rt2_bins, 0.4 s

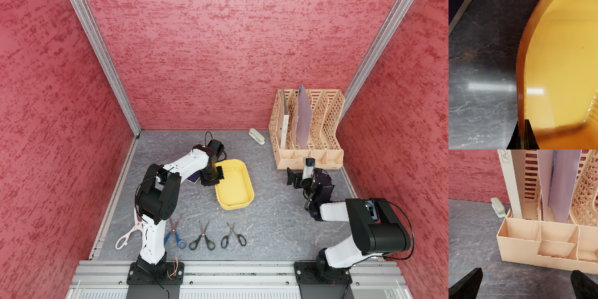R 394 -283 119, 96 9 -28, 11 -99 3, 92. L 347 96 63, 4 -17 -98, 18 -97 18, 4. Camera -124 65 892, 63 -1 -78, 0 -100 1

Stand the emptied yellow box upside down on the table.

0 128 128 128 128 128 128 1 136 129 165 115 62 102 255
